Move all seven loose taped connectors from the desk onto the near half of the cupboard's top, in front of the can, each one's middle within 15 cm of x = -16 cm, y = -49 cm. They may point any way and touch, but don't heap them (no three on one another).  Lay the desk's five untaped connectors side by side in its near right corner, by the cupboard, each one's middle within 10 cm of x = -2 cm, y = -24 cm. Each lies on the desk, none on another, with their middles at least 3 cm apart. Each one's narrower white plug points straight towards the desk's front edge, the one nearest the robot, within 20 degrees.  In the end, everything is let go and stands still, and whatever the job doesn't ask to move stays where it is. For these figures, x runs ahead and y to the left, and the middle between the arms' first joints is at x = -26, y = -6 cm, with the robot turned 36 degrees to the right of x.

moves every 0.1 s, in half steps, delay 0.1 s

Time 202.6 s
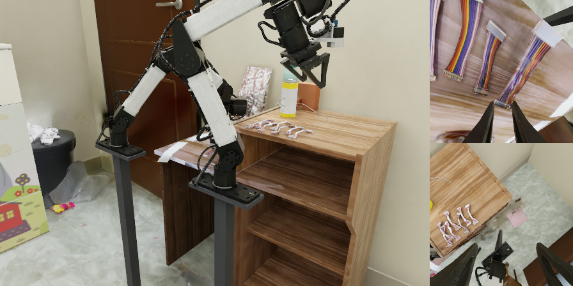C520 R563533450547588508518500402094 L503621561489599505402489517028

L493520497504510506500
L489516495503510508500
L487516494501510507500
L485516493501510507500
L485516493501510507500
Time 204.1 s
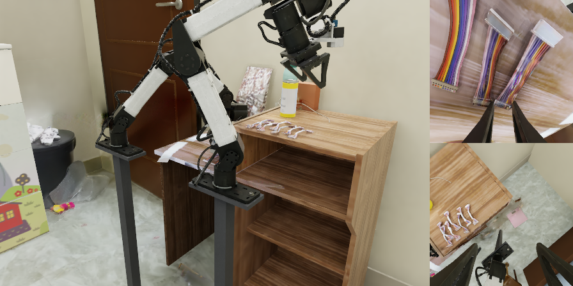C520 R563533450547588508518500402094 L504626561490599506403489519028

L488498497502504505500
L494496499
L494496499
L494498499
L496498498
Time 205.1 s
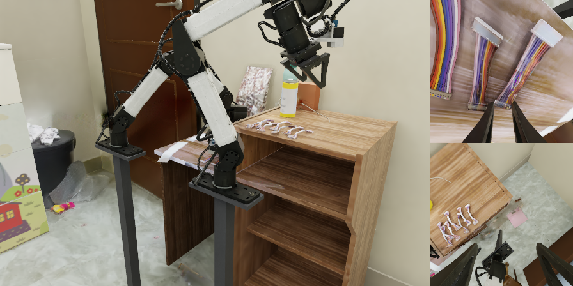C520 R563533450547588508518500402094 L502627561487599507403486522028

L500498500500500500509
hold
hold
hold
hold
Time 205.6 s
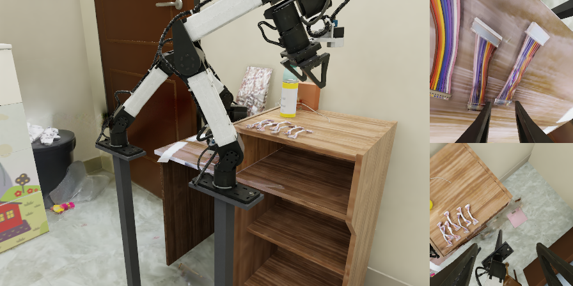C520 R563533450547588508518500402094 L502627561487599507403486522038

hold
L504472500
L507446499498498499500
L504436520498484495500
L507428543498470486500
L502434563498456481500
L498444576497446479500
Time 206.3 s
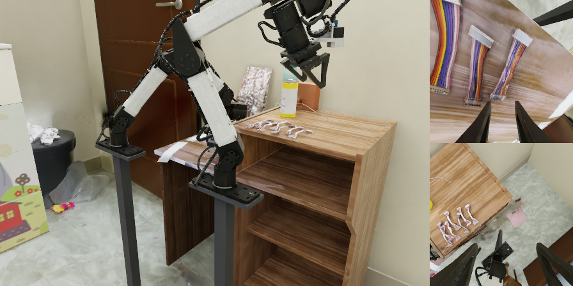C520 R563533450547588508518500402094 L500622562484598506403483518038

L497454580496442476500
L498460572494442475500
L502460569495444473500
L502462569495442472500
L511466549501420474500
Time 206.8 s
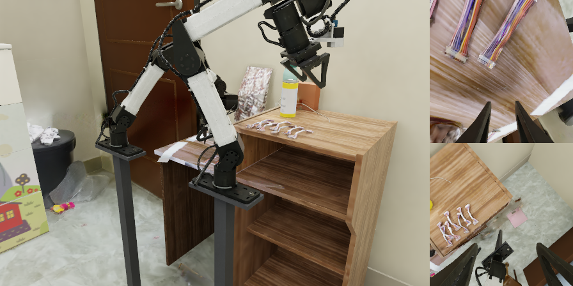C520 R563533450547588508518500402094 L495619576488599500402488488038

L519470531504396477500
L527474512505378480500
L529476509505366480500
L529476509506360481500
L528476511506356481500
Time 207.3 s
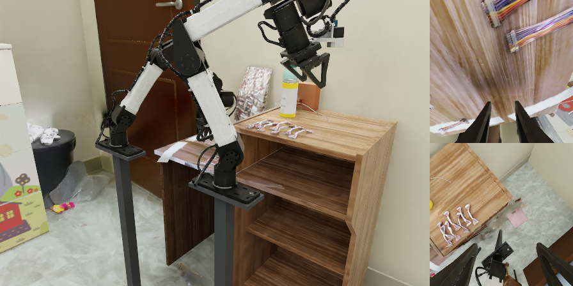C520 R563533450547588508518500402094 L493618580490600498426492434038

L528476511506354481500
L528476511508354482500
L530474511508354482500
L530474511508354482500
L530474511508354482500
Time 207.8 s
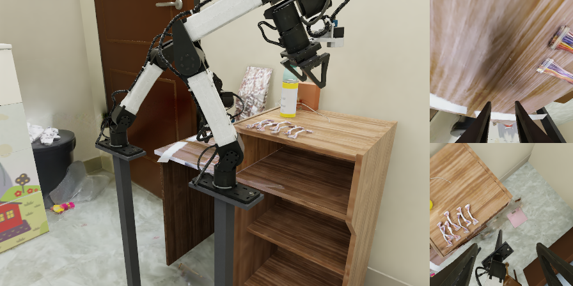C520 R563532450547588508518500402094 L492618580490599498497498400038

L529474513508354482500
L525468538512378475500
L520462562514402469500
L519458583520422465500
L519454603524430462500
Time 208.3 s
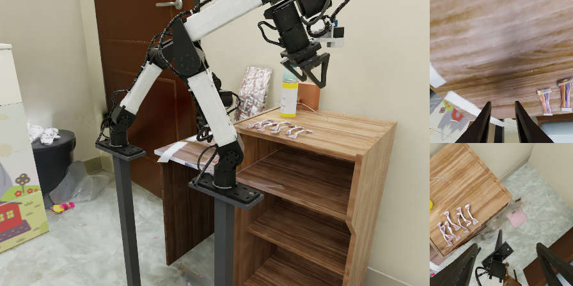C520 R563532450547588508518500402094 L491617582492600499561504421038

L522456611525434465500
L522458611525438470500
L527462615521440477500
L532462624520440480500
L533474627510440487500
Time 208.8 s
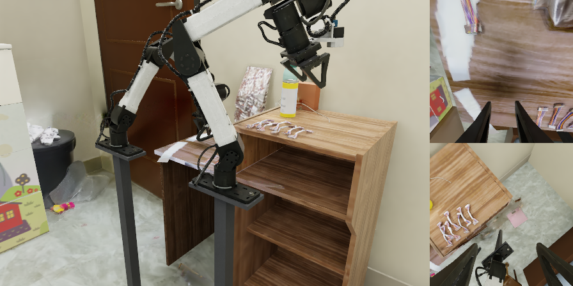C520 R563532450547588508518500402094 L491613596501600506585502447038

L516500610497440497500
L500512572493454501500
L494514557490458502500
L496508549488462501500
L507504558490464498500
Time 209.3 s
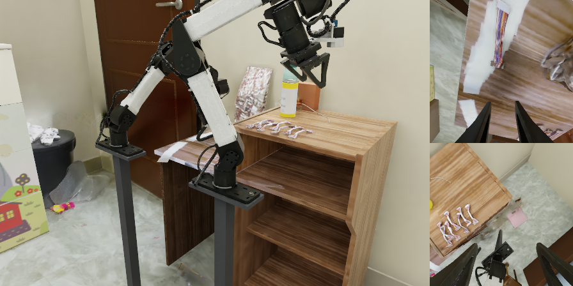C520 R563532450547588508518500402094 L495613612500600506596502471038

L503506547491470496500
L495514531490474498500
L497518521493478497500
L503522521494482495500
L506522525494482493500
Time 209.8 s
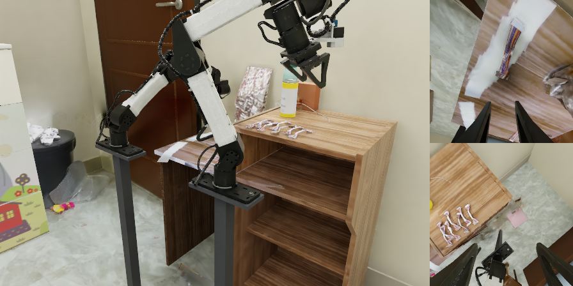C520 R563532450547588508518500402094 L495614617496600502598504482038

L506520529497482492500
L506518529497482492500
L505518528497484492500
L505514527500486491500
L505510522500486491500
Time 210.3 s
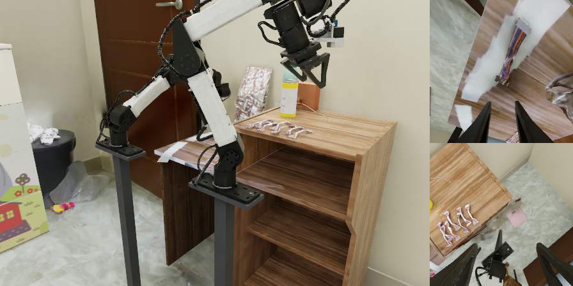C520 R563532450547588508518500402094 L495617619495600499599505485038

L504506520500488491500
L504506520500488491500
L504506520501488492500
L504506520501490492500
L504506520501490492500
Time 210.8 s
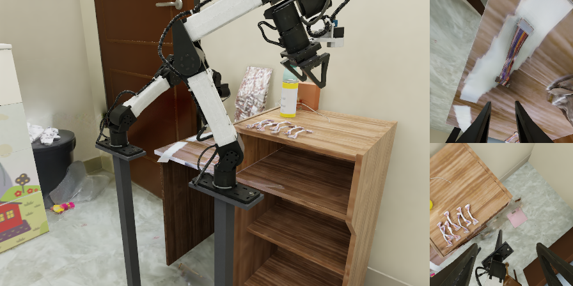C520 R563532450547588508518500402094 L495618619496600498599504488038

L508506517501494494500
L511502514502496495500
L513498510504500495500
L507496503
L505496502
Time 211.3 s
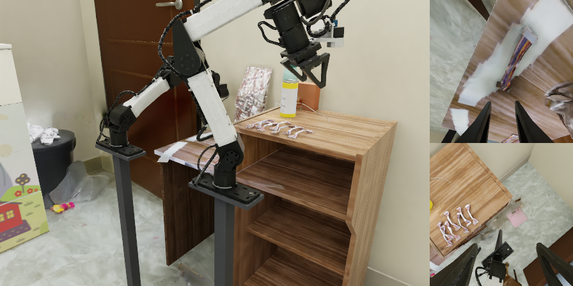C520 R563532450547588508518500402094 L495619621498600498600502492038

L503496499
L501496498
L502496496
L500496496
L499496497
L496496498
L496498498
L499496497
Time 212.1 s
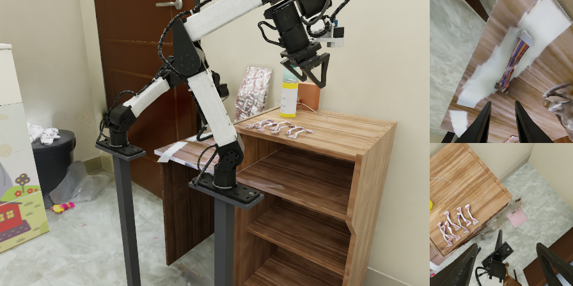C520 R563532450547588508518500402094 L495619622499600499600501492038

L500494500
L502492501
L501492503
L502492501
L501492503
L502492501
L503492503
L504492502
L502500505501502498507
L503508508501504498507
L503510508
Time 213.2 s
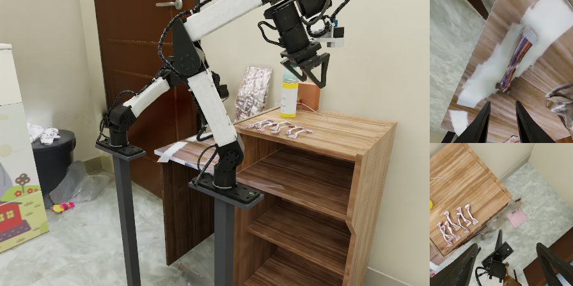C520 R563532450547588508518500402094 L495620621498600498600501492042

L504512506
L502522505
L501530503
L499536502
L496542498
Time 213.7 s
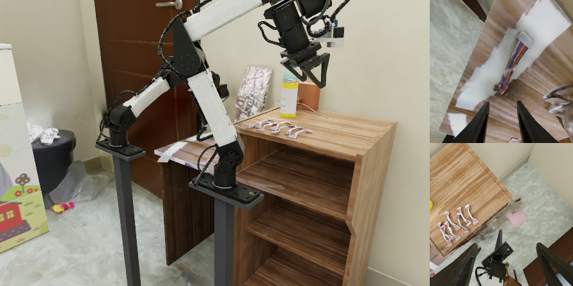C520 R563532450547588508518500402094 L496620622500600500600500491044

L498536499
L496536498
L496538498
L495540496
L494542495496502505500
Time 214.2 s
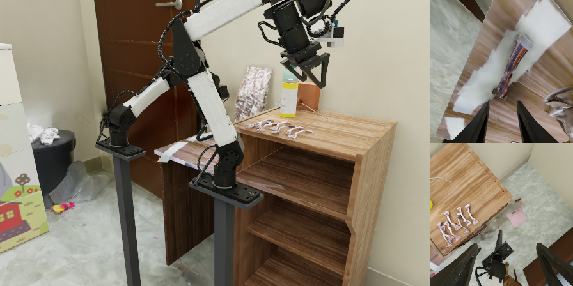C520 R563532450547588508518500402094 L496622623501600501600499491044

L493544492496502505500
L491546491495502506500
L491546491493502506500
L494542495496502505500
L494542493496502505500
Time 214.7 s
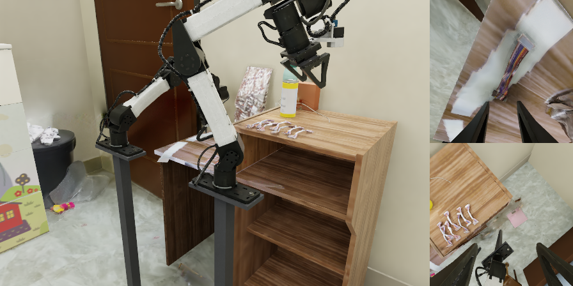C520 R563532450547588508518500402094 L496623623501600501600499491044

L493544492496502505500
L491544491493502506500
L491542491493502506500
L493538492493502506500
L493538492493502506500
